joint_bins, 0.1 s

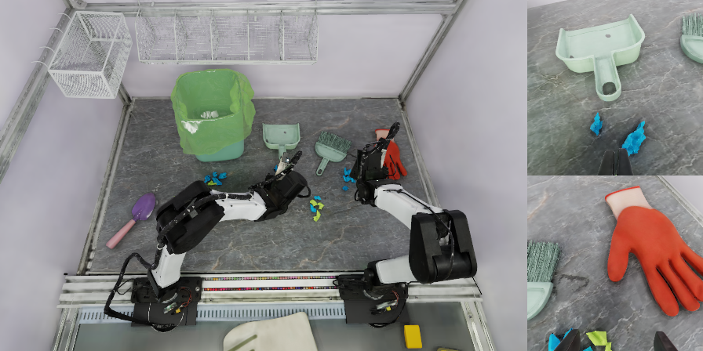R joints 7 83 38 0 26 23, 368 -339 85, 68 -37 -63, -47 -88 1, 52. L joints -58 114 65 8 -40 -23, 353 -46 68, 83 -13 -54, -21 -97 -9, 0. Camera -124 31 935, 48 -2 -88, -2 -100 1

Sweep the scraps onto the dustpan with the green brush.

128 128 128 128 128 128 147 130 131 132 128 127 127 114
